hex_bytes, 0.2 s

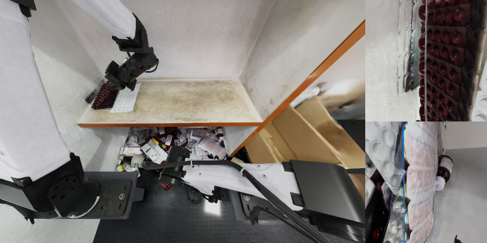R 187 635 176, 30 32 90, 22 -94 26, 47. L -295 261 366, -85 53 4, 53 84 10, 4. Camera 688, -1 81 58, 100 1 0

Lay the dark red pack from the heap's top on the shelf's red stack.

8087FA8028067F68017F2800800800800800800FFF
